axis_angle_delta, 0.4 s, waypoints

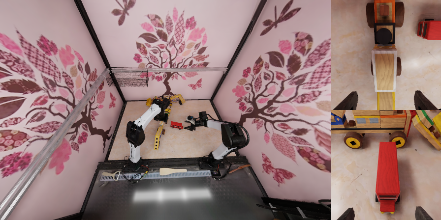R 320 -140 85, 21 84 -50, 97 -25 0, 69. L 319 94 172, 10 -1 -99, -26 -96 -2, 64. Camera -140 80 871, 64 -3 -77, -4 -100 0

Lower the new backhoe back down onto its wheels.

right position: 0.0 0.0 0.0; rotation: -0.46 0.21 0.86 0.1; gripper: 6.9
left position: 1.0 -0.3 1.6; rotation: -0.39 -0.92 0.10 5.0; gripper: 6.4
